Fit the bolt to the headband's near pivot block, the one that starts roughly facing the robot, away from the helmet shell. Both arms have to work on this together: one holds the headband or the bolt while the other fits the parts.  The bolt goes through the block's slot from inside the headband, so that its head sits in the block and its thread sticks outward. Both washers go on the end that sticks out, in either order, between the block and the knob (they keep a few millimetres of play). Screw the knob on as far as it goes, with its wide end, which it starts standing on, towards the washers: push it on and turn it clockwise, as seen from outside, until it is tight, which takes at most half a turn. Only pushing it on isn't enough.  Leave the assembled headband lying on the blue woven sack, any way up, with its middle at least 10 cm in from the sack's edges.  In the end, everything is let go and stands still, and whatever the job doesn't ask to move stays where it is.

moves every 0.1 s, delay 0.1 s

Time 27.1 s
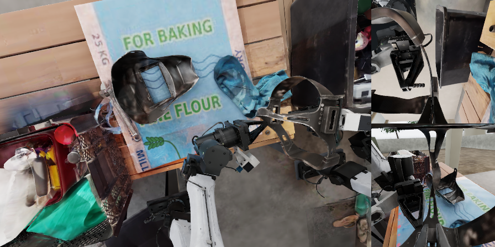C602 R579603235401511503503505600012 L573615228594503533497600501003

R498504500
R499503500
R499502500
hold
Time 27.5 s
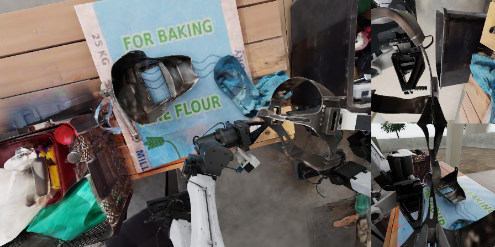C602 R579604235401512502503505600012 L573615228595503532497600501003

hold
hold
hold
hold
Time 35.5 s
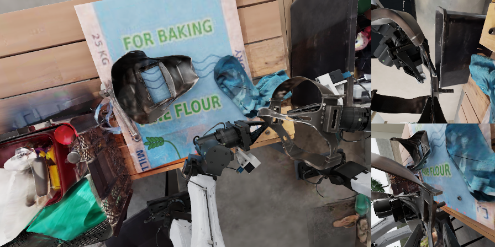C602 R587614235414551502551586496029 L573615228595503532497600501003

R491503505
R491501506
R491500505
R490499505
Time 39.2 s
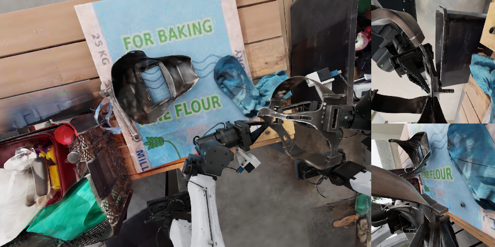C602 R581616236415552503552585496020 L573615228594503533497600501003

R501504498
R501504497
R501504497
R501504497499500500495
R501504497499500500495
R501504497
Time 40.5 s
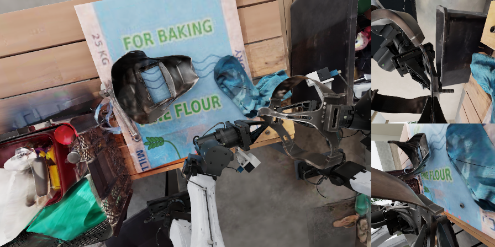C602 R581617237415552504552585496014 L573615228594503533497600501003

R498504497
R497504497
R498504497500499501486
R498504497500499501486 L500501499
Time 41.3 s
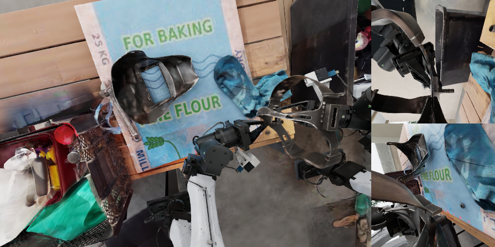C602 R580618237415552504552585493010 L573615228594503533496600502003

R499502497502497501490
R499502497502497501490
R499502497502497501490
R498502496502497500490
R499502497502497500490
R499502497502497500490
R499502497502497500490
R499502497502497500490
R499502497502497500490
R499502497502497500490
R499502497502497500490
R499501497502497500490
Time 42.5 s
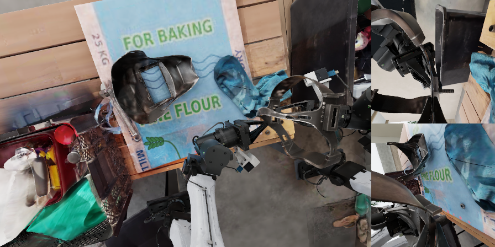C602 R580618237415552504552585493010 L573615228594503533496600502003

R499501497
R500501497
R499501497
R500501497
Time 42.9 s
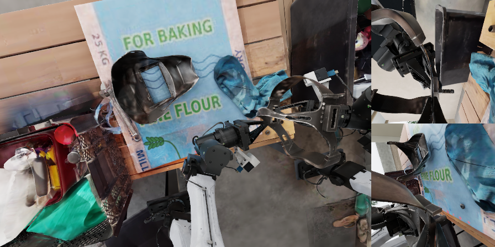C602 R580618237415552504552585494010 L573615228594503533496600501003

R500501497
R500501497
R500501497
R500501497
R500501497
R500501497
R500501497
R500501497
R500501497 L501500500500500500527
R500501497 L501499500500500500527
R500500499497501500490 L500499501502499500519
R502497504494505500491 L499499504505497501500
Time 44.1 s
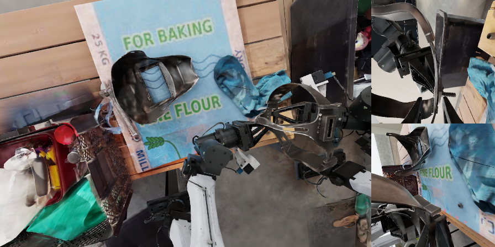C602 R580619235414552501552585502010 L573615227595503530498600496028

R502497504494505500491 L499499506506496501500
R502497505494506500491 L499500506507496502500
R502497504494505500491 L495500504507495502500
R502497504494506500491 L491500502507495502500
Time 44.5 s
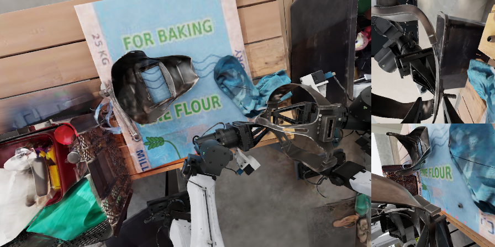C602 R580619235414552501552585503010 L573615227596503529499600495029

R502497505494506500491 L481500495507495502500
R502497505494506500491 L473499488508496502500
R502497506494506500491 L466497483509496502500
R502498506493507500491 L465496479509497502500
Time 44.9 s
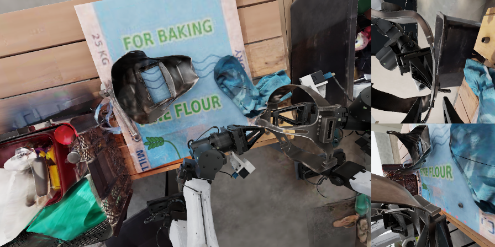C602 R579619234414552500552586504010 L568616223595503531499600493029

R505499509488509499491 L469499475505498502513
R507501511483510498491 L472501473501498503513
R513503517471515497491 L494507481487495505507
R516501522461518496491 L513514489472493508500
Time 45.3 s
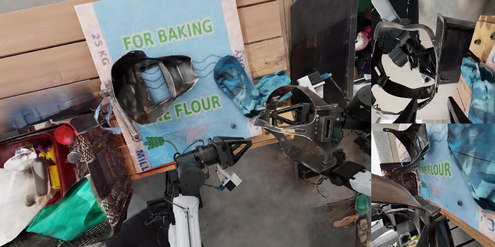C602 R580621233415553497553585499010 L559614215595503532500600492041

R521496527455522496491 L529523497462490513500
R522495524451523496491 L532531504455486519500
R523495518449523496491 L531537508455483526500
R524494515447524497491 L527542507455482533500
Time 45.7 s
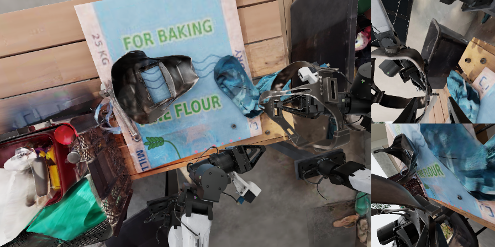C602 R584622241417554491554576464010 L570613211594519529494591460041

R524492515446524497491 L524546504459483540500
R525490515446524497491 L521549502462485545500
R525487516446524498491 L518552498467487551500
R525486515446524498491 L514551494471490554500
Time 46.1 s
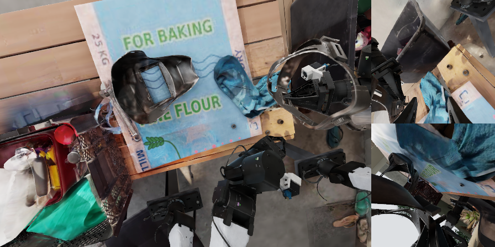C602 R590621246416551483546551427010 L586617214581554522478564426041

R526484515445524499491 L510547491478494558500
R526482516445524500491 L506544490483497560500
R526481515446523501491 L500544488489501562500
R525480515447522501491 L494543487493504563500
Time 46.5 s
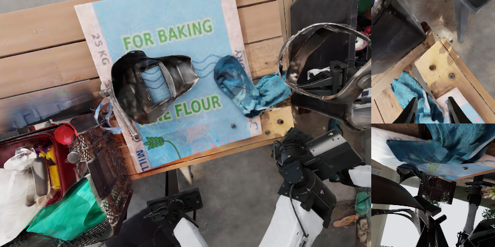C602 R596619252412543479530517406010 L601626215548587508462530413041

R521481512452519501491 L481551487496505550500
R519482511457517501491 L470555488497505537500
R515485506465513500491 L461552489498505525500
R513487505471511500491 L470545499500505516500
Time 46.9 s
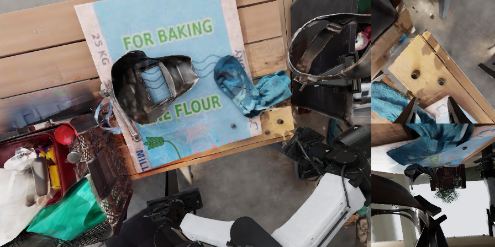C602 R601616257408534479517486402010 L606639211513599501454507412041

R510490503478508499491 L480536503502506511500
R508492502481507498491 L488526507503507507500
R507493502484506498491 L490518508503507506500
R507493503485506498491 L489515506502508506500
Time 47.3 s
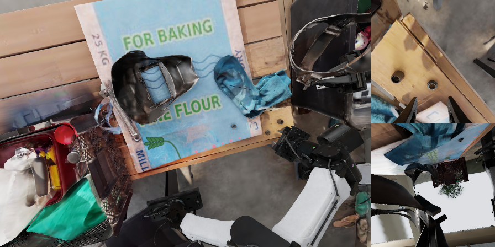C602 R602615257407531479514476404010 L603647210508600500455504411041

R507493503486506498491 L487514504502508507500
R508493503486506498491 L486514503501508508500
R508494503486506498491 L486513503501508508500
R508494503487506498491 L486512503501508508500
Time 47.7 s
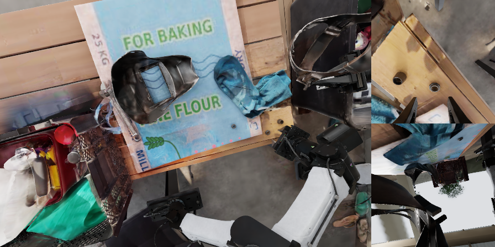C602 R602614257407531479514476404010 L603648210509600501455505411041

R508494503487506497491 L486512503501508508500
R508494503487506497491 L486512503501508508500
R508494503487506497491 L486511503501508508500
R508494503487506497491 L487510502501507507500
R508494503487505498491 L490506501500507505500
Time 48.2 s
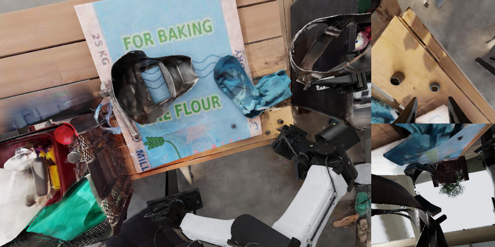C602 R602614257407530479513475404010 L602650211506600502454504411041

R508494503488505498491 L492503500500506504500
R508494503488505498491 L492503499500506504500
R508494504488506498491 L492503499500506504500
R508494504488506498491 L493503499500506504500
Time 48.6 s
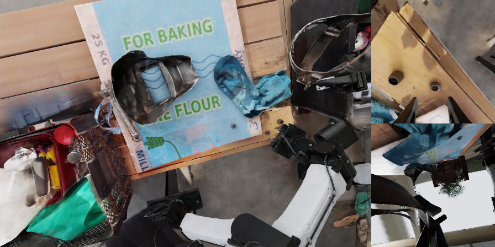C602 R602614257407530479513474404010 L602650212505600502454504411041

R508494504488506498491 L493502499500506504500
R508494504488505498491 L493502498500506504500
R508494503488505497491 L493503498499506504500
R507495503489505498491 L493502498499506503500
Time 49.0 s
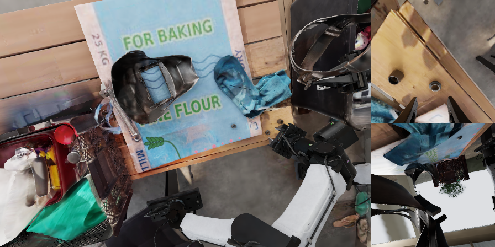C602 R602614257407530479513474404010 L601650212505600502454504411041

R505496502489504498491 L493502498499506503500
R505497501489504498491 L494502498499506503500
R505497501489504498491 L494502498499506503500
R505497501489504498491 L494502498499506503500
R505497501489504498491 L494502498499506503500
R505497501489504498491 L494502498499506503500
R504497502491504498491 L494502499500505503500
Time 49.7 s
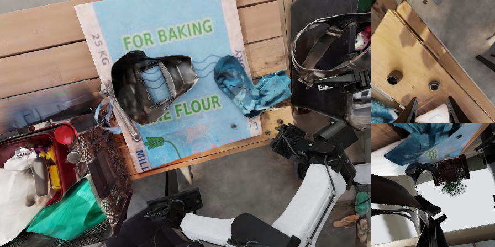C602 R603613258407530480511471405010 L601650211504600502452504412041

R502498501493503498491 L496502499500503502500
R500499500496501499491 L497501500
R500499500 L498501500
L498501500
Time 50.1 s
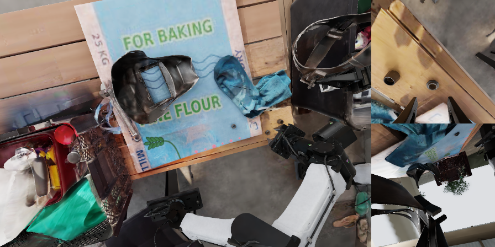C602 R604613258407530480509466407010 L600650211503600502449503414041

L498501500
L498501500
L498501500
L499504500
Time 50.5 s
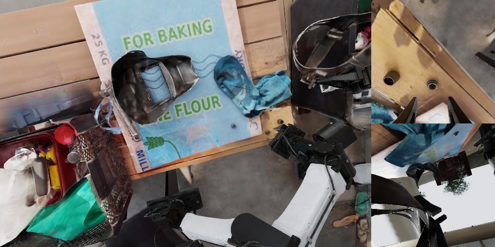C602 R604613258407530480509465407010 L600650211503600502449503414041

L500507499
L501507499
L502509499
L504509500
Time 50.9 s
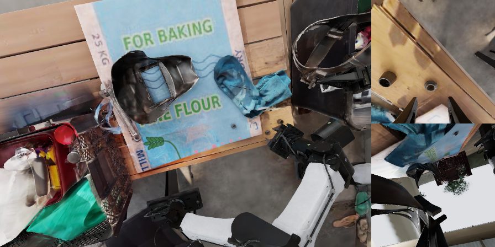C602 R604613258407530480509465407010 L600652211501600501449501414041

L504508500501501499500
L505508500
L505509500
L505508501
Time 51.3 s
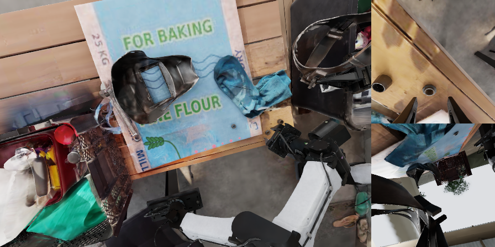C602 R604613258407530480509465407010 L599654211501600501449501414041

L505509500
L505509500
L505508500
L505509500
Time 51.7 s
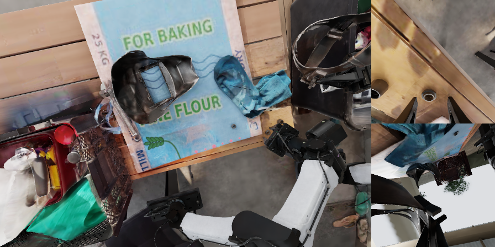C602 R604613258407530480509465407010 L599656211500600501449501414041

L506509501
L506508500
L500500500500500500500
hold
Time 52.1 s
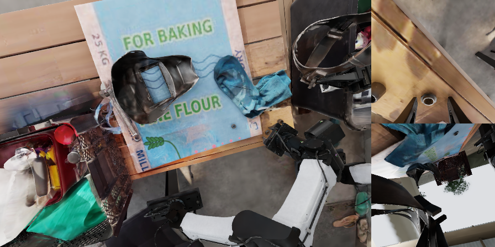C602 R604613258407530480509465407010 L599657211501600501449501414041

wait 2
L501500500500500500495
L501499500500500500495
L501499500500500500494
L501499501500500499494
L502499501501500499494
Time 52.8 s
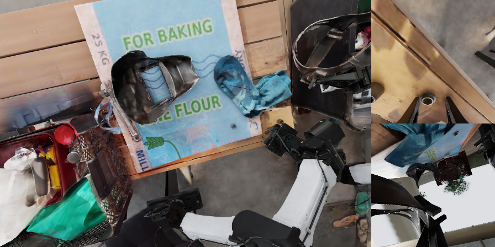C602 R604613258407530480509465407010 L599657211500600500449500414035

L502499501501500499494
L502499501501500499494
L502499501501500499494
L502499501500500499494
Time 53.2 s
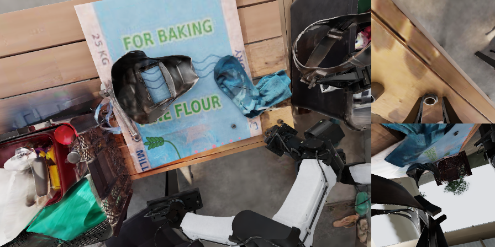C602 R604613258407530480509465407010 L599657211500600500449500414026

L502499501500500499494
L502499501500500499494
L502499500500500499494
L502499500500500499494
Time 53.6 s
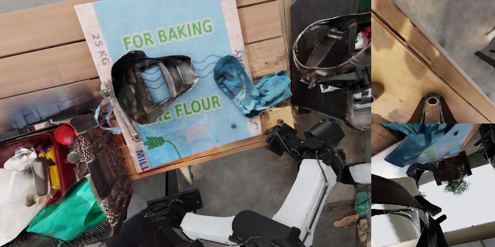C602 R604613258407530480509465407010 L599657211500600500449500414019

L502499501500500499495
L502499501500500499495
L502499501500500499507
L502499500
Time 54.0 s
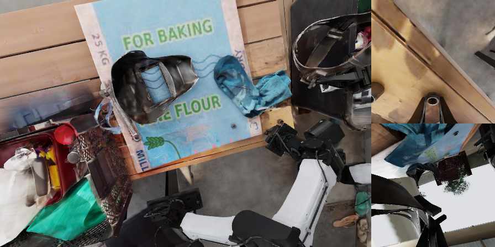C602 R604613258407530480509465407010 L599657211500600500449500414019

L502499500
L502499501
L502499500
L502499500
L502499501
L502499500
L502499500
L502499501
L502499501
L502499500
L502499500500500499514
L502499501500500499506
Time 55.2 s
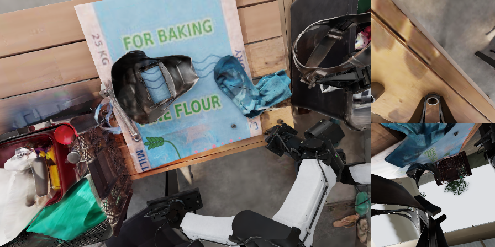C602 R604613258407530480509465407010 L599657211500600500449500414021

L502499501
L502499501
L502499501
L502499501
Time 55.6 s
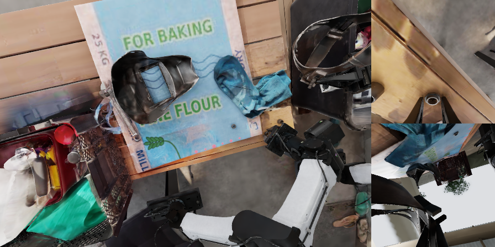C602 R604613258407530480509465407010 L599657211500600500449500414025

L502499501
L504497499
L505495498
L507492497
L508490496
L506491496
L503498495
L501504494
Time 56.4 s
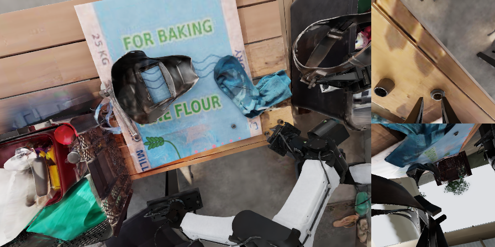C602 R604613258407530480509465407010 L600655212502600502449502414025

L501505494
L501507494
L502509494
L502508494
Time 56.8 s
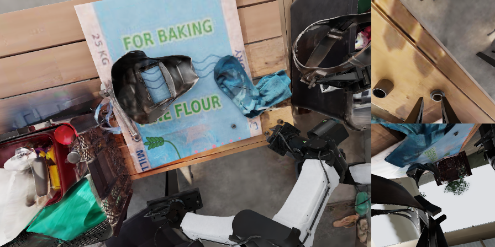C602 R604613258407530480509465407010 L600656212501600501449502414025

L501511494
L501513494
L501513494
L500500500500500500500
L500500500
hold
L503500499
L503501499500500499495
L503501499500500499495
L503501499501500499494
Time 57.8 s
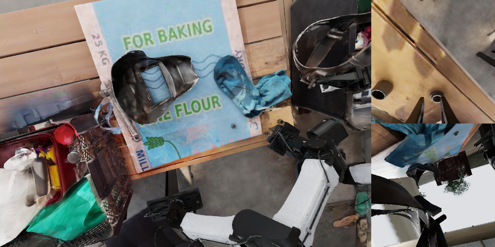C602 R604613258407530480509465407010 L600656212501600501449502414022

L503501500501500499494
L503501500501500499494
L502501499500500500494
L502501499500500500494
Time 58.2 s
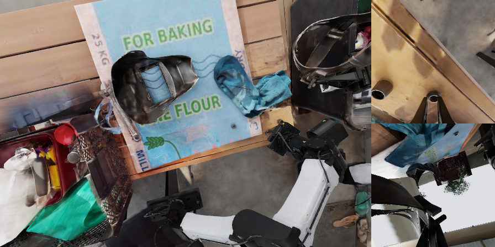C602 R604613258407530480509465407010 L600656212501600501449502414014

L503501499501500499495
L503500500501500499495
L503501500501500499495
L502501500500500499495
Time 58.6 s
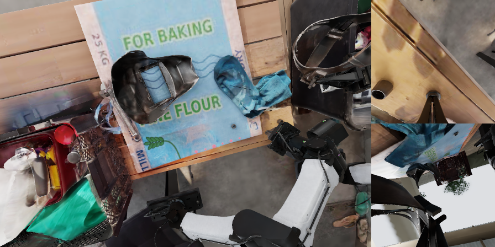C602 R604613258407530480509465407010 L600656212501600501449502414002

L502501500
L502501499
L502501498
L502501498500500500507
L502501498
L501501498
hold
hold
L501501499
L501501498
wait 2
L501498499500500500514
L501495499500500500507
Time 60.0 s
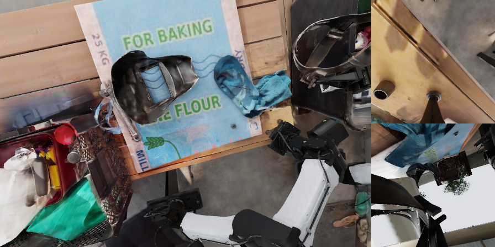C602 R604613258407530480509465407010 L601656212502600502449503414002

L500493499
L501491497500500500532
L503489496500500500537
L502490496500500500521
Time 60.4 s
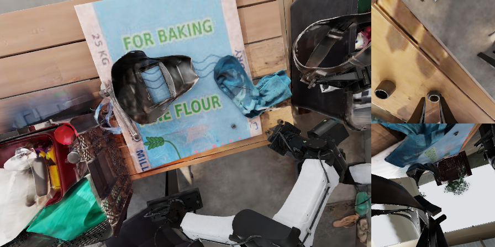C602 R604613258407530480509465407010 L601656212502600502449503414030

L502491496
L501496496
L500499497
L500500497
L500502497
L500505497
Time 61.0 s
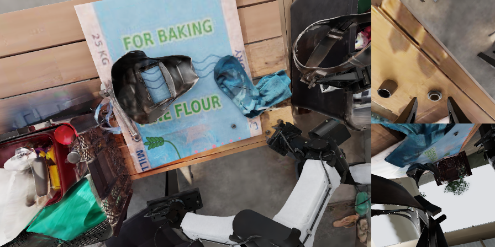C602 R604613258407530480509465407010 L601655212502600502449503414041

L500506496
L500508497
L500509497
L501509497
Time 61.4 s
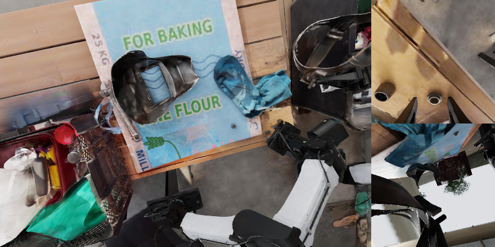C602 R604613258407530480509465407010 L601656212503600502449503414041

L500510497
L500500500
L500500500500500500500
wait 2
L501500500500500500495
L501500500500500500495
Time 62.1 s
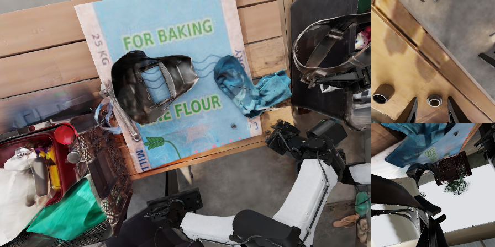C602 R604613258407530480509465407010 L601657212503600502449504414040

L501500500500500500494
L501500500500500500494
L501500500500500500494
L501499500500500500494
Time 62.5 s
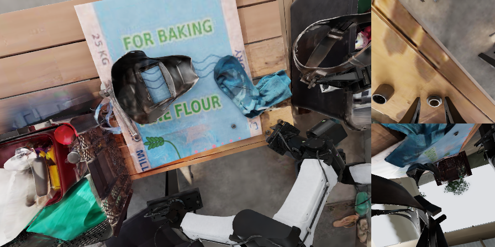C602 R604613258407530480509465407010 L601657212503600502449503414032

L501499500500500500494
L501500501500500500494
L501499500500500500494
L501499500500500500494
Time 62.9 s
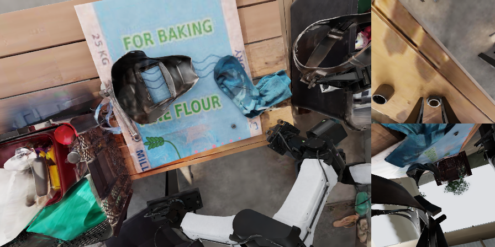C602 R604613258407530480509465407010 L601657212503600502449503414023

L500499500500500500494
L500499500500500500494
L500499500500500500494
L500499500500500500495
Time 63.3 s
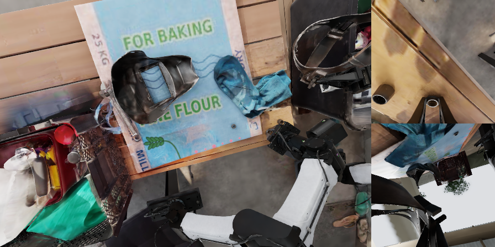C602 R604613258407530480509465407010 L601657212503600502449503414019

L500486500500500500495
L500472500500500500507
L499456501501500499500
L496446501
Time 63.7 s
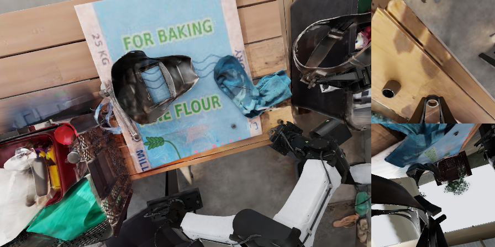C602 R604613258407530480509465407010 L603653213504600503449505414019

L490452506514497489500
L488457512527494479500
L486466520538490469500
L504462541548487459500
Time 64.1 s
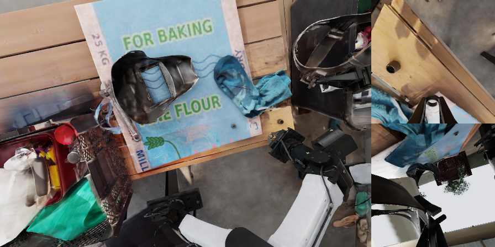C602 R604613258407530480509465407010 L596646210508599511450514415019

L516462554552485452500
L518461558552483450500
L515456558552480447500
L510448557553479443500
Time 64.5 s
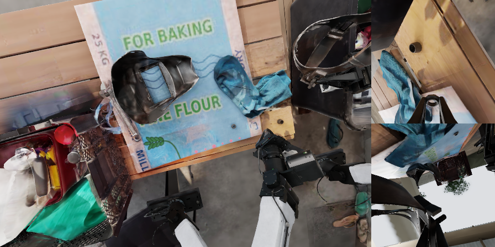C602 R604613258407530480509465407010 L593648216532582547468556424019

R496500497500499500491 L505432556553478440500
R491500494500497500491 L500422555553477438500
R482500488500494500491 L492414551547479443500
R475500482499492500491 L484405546542481449500
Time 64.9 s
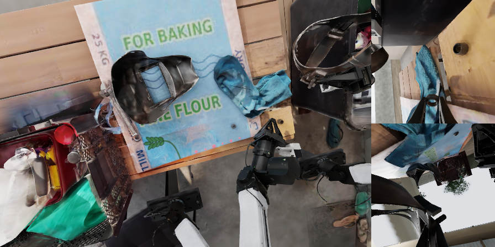C602 R603613258407530479509465407010 L595644227546549574498584446019

R474500480499491500491 L481399538536484455500
R478500482499492500491 L482400530530488462500
R486500488500495500491 L487423516521493473500
R491500492500497500491 L490444509514495481500
